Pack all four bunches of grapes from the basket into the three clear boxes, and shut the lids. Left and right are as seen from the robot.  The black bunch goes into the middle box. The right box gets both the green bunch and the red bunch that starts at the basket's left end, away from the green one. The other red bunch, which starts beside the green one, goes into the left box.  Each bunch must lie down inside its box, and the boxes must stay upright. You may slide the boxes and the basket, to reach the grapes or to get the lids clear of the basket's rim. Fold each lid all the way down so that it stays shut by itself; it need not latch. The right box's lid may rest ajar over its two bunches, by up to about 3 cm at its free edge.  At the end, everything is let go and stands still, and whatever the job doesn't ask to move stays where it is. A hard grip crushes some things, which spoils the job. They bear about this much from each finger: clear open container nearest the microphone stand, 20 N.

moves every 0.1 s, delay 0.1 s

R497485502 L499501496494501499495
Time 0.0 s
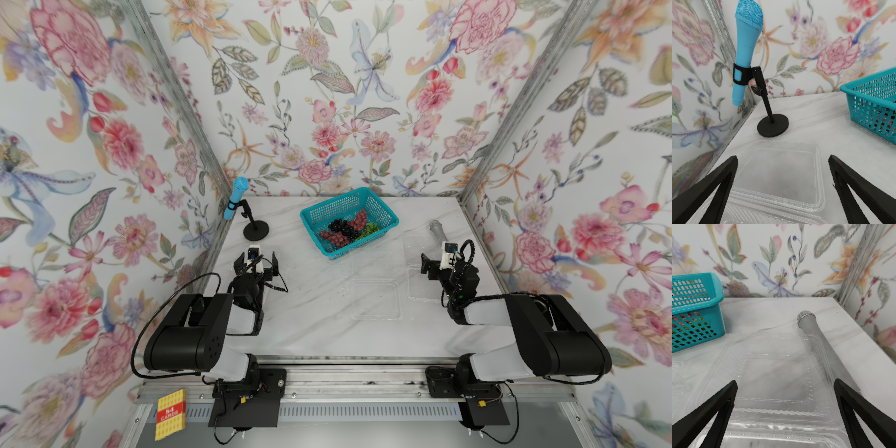C550 R595677361504534594600498497095 L433668357485513598598517513095

R494471503 L499501491488501499495
R494462505 L498499490487501499492
R482464512499495500500 L499503489483502498490
R472480515493491500500 L499516488476503497490
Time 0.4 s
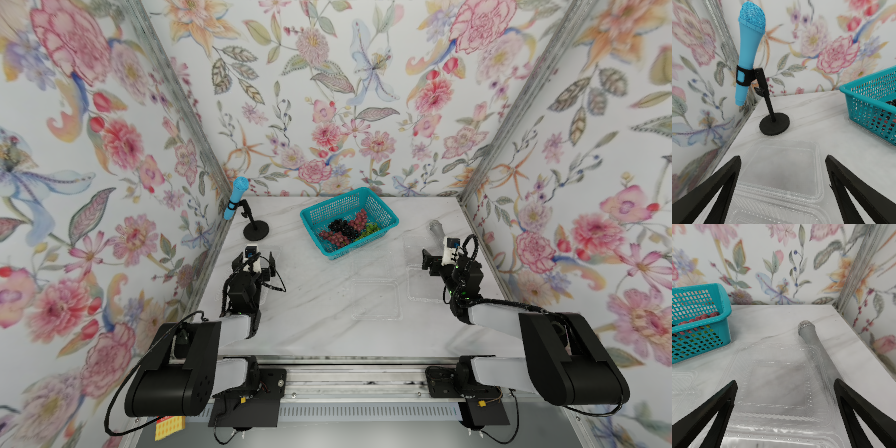C550 R594668362503532595600498498095 L433664355485518597598517512086

R472494512491491500500 L500519488477503498493
R468497513491489500500 L501518486477503497490
R464500514490488500500 L501519484476503497490
R464498515491487500500 L500514484479503497493
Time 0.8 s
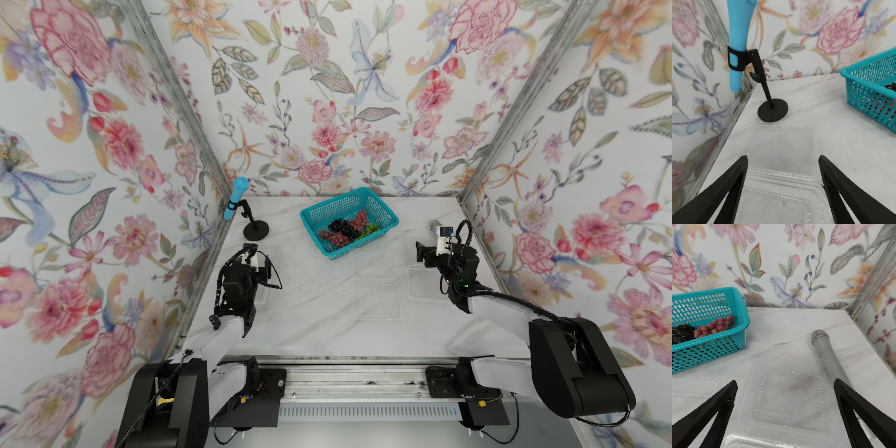C550 R586664367495537593600498506095 L432666352487536592598517508072

R461497517492486500495 L500509484480503498490
R460498517492486499495 L501509482479504498490
R461500516493487499500 L501508484481503498493
R459499517493486499490 L501505483481503498490
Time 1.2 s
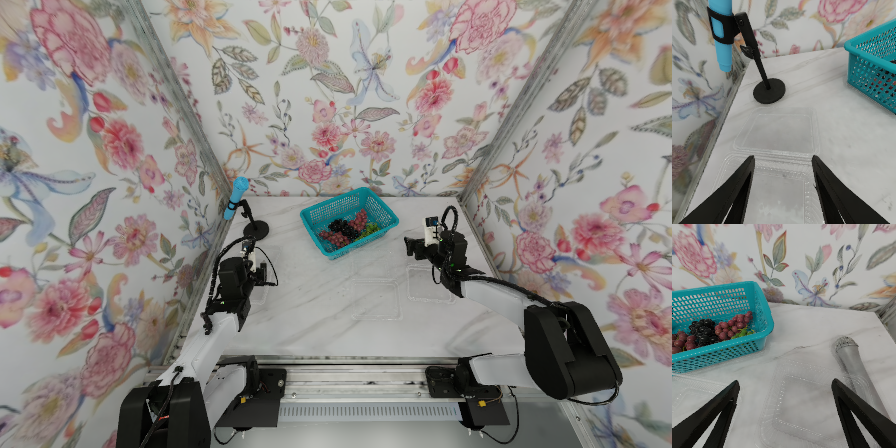C550 R575663373483545588598500519091 L431669348489553584599515504059

R458499517494486499495 L501505482480504498490
R460498517494487500494 L501503483482504498494
R459498516494486500490 L501504482481504498490
R458499516493486500495 L502508480479504497490
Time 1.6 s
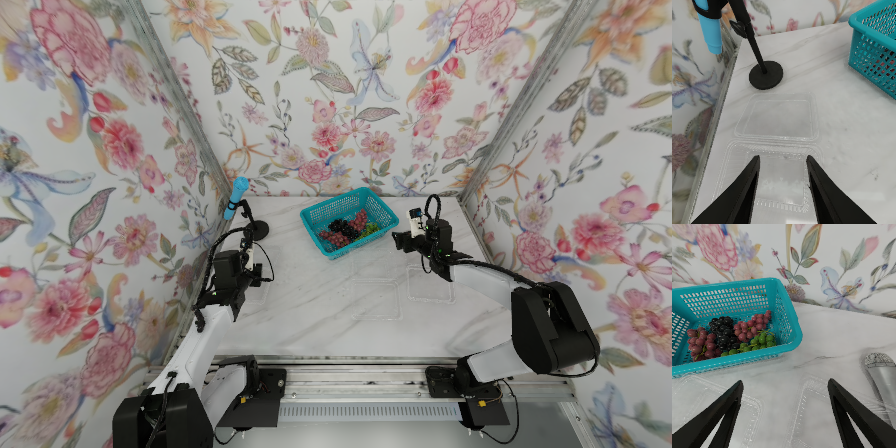C550 R564663378474549583596501529083 L431668345491565575599514500049

R461499515494487499492 L501508481481503497494
R458501515494486499490 L501505480481503497490
R457503514493484499490 L501505479480503497495
R460503513493485500492 L501503482482503498494
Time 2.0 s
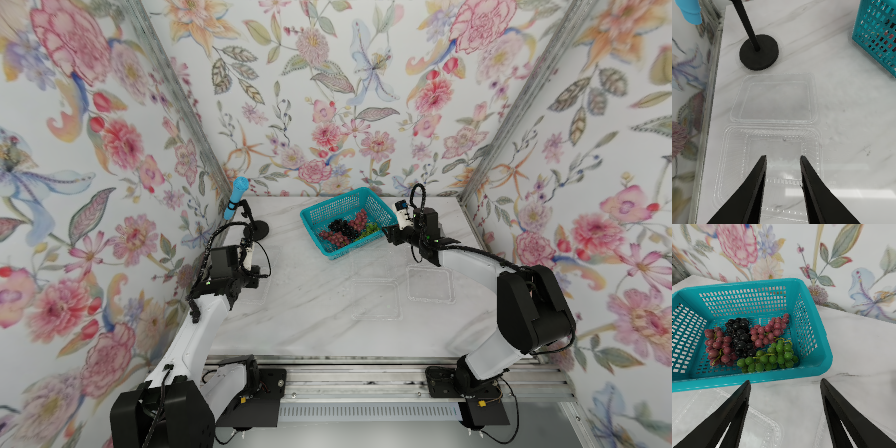C550 R553662384465554576592503540068 L430670341493578563599511496035

R459504513493485500491 L501503481481504497490
R457505512492485500494 L502504478480504497495
R459505512493485499500 L501503480481503497493
R457507511493485499500 L502503479481503497490
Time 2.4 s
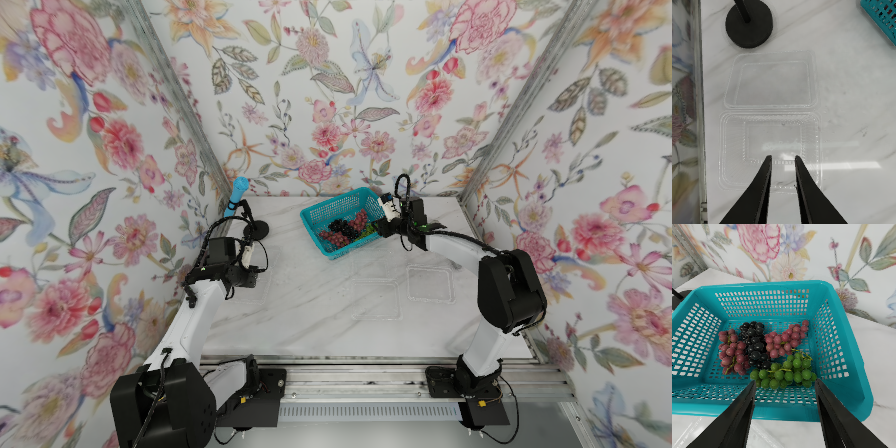C550 R542663391455558568586506551057 L430671337496588548599509493024

R459509509493486499500 L502502478481503497490
R461509509493486500500 L501502479482503497493
R472508503494489500500 L501501482487502497500
R476507501494491500500 L502501483488502498494
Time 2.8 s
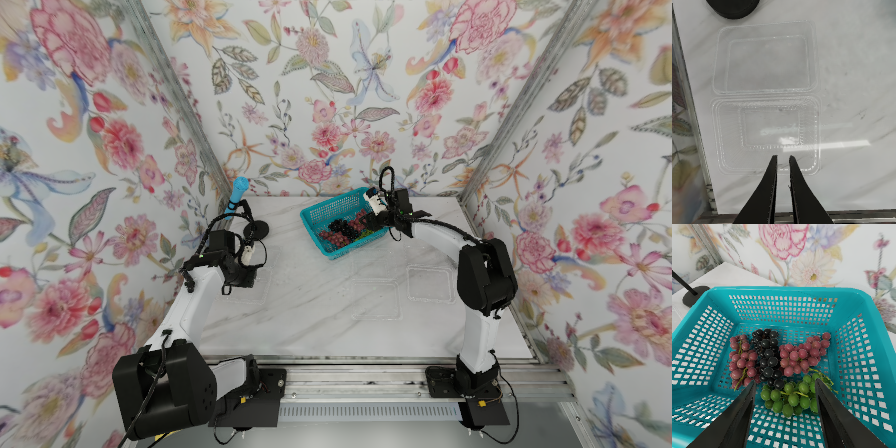C550 R529664397447562558578509562057 L429671333499595531599505489011

R479506501495492499500 L502500485489502498495
R477504503496492500500 L501498488490502498495
R478506501497492500500 L501498489491502498500
R481507499496493500500 L501498489492501498500
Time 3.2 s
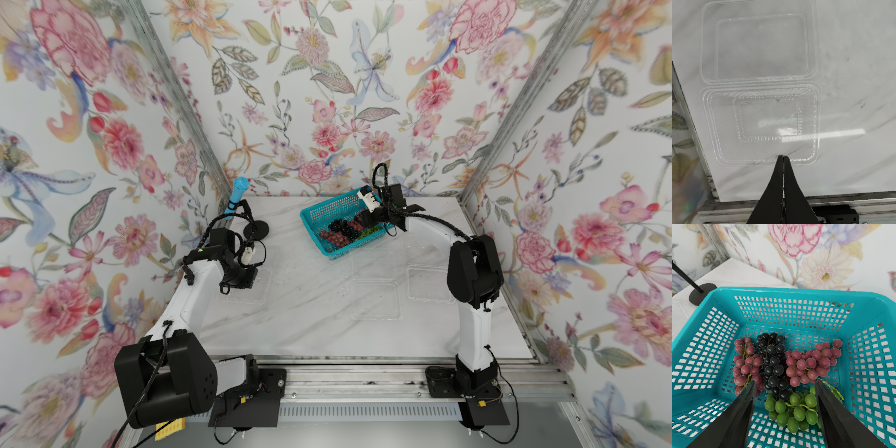C550 R525665399444564553575511565057 L429672330500597523599503488000

R483506499497493500500 L501498489493501498500
R483504500497494500500 L501498490493501499500
R483503499498494500500 L500498491494501499500
R483504499498494500500 L500498492494501499500
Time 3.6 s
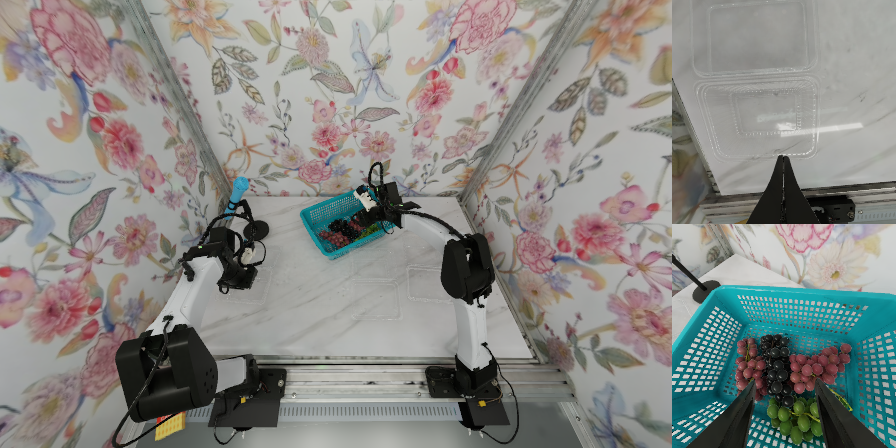C550 R522666401443565549573513568057 L430672329501598518599501487000

R485504498498494500500 L500498492495501499500
R488504497498495500500 L500498493495501499500
R491504496498496500500 L500498494496500499500
R492503496499497500500 L500497495497500499500
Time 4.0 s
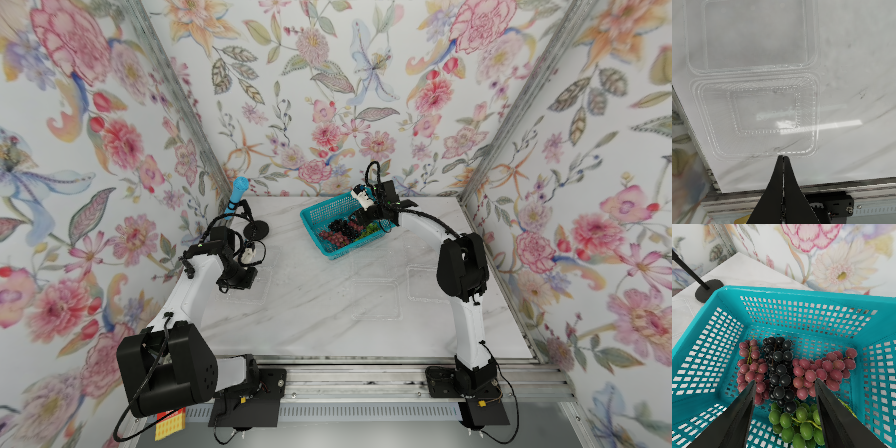C550 R520667401442566547571513569057 L430672328502599516599500487000

R491502497499497500500 L500497494
R491501498500497500500 L500498495
R492501498 L500499497
R495502498
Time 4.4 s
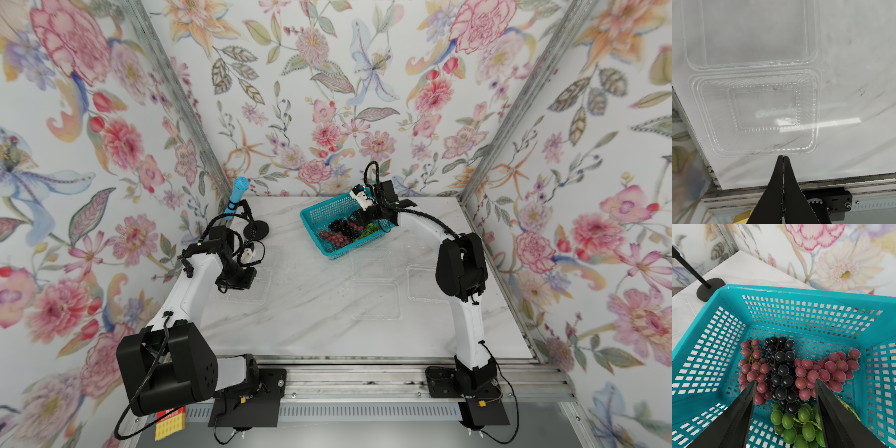C550 R519667401441566546570514570057 L429672327502599514599500487000

hold
hold
hold
hold
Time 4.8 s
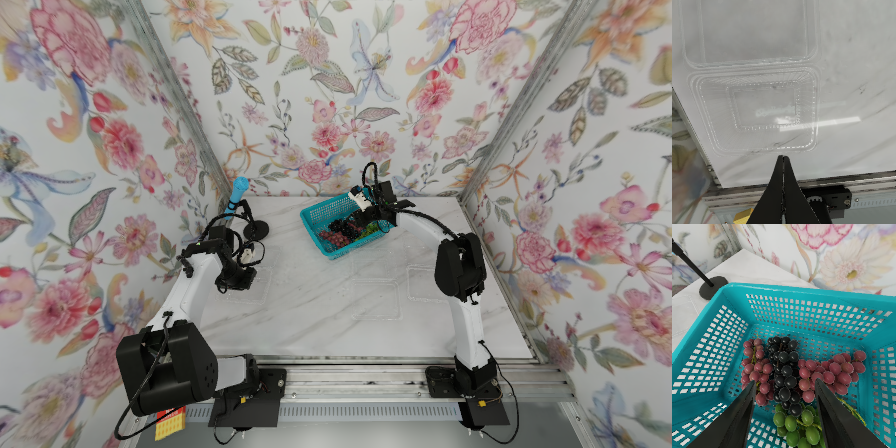C550 R518668400440566545569514571057 L429672327502599513599500487000

hold
R493510507500502501500 L502506500
R485521513500504502500 L504512500
R478531518500505503500 L505518499
R482526515500505502500 L505518498
R484523516501506502500 L506522499
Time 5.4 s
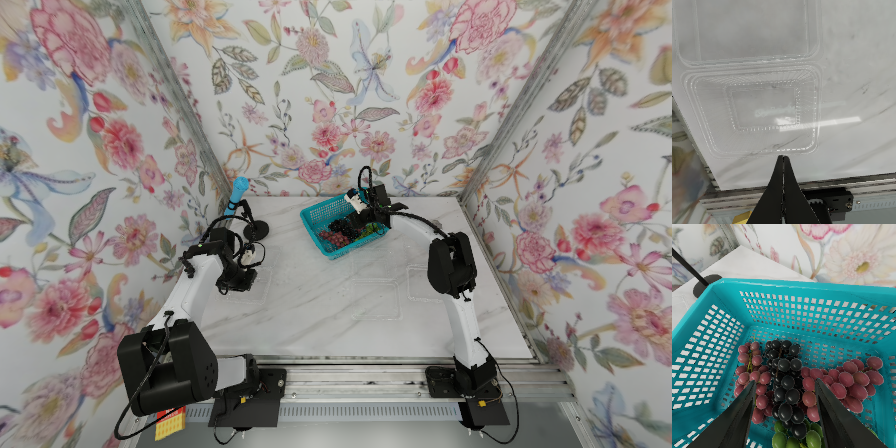C550 R513675403440567544569516571057 L429674326502599513599499487000

R486517519503507502500 L508527501
R487516522505506503500 L510533500
R488521519504505502500 L510534500
R493515513502504501500 L509533502
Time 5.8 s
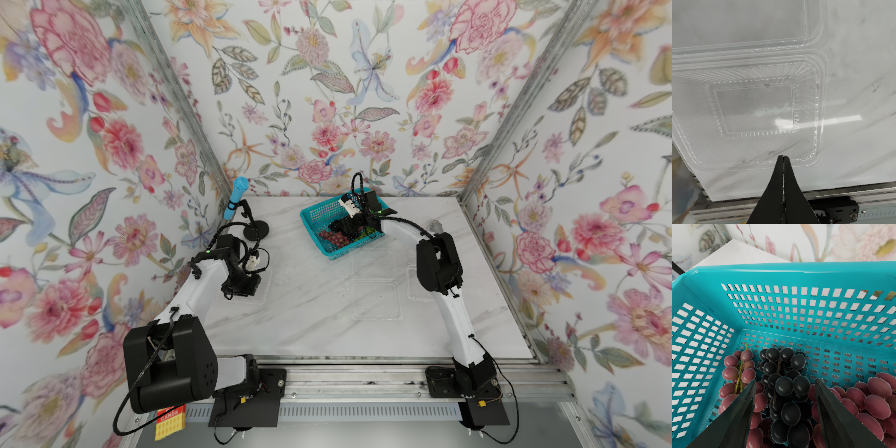C550 R508684406440566546571516569057 L431681325503599511599499486000

R497506510502504501500 L508532504
R500496507503503501500 L506523504
R502496506502503501500 L504514504
R502496505502503500495 L502506504503499501500
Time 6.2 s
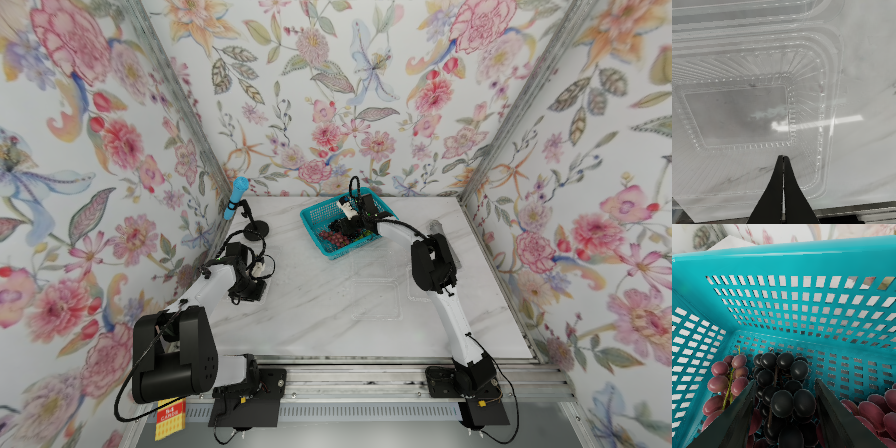C550 R506688408440566546571517568057 L433689325503599511599498485000

R502497505502503500495 L502505501
R502497505502503500490 L503505498
R501497503501502501490 L503505497
R501499501500501500490 L502503497
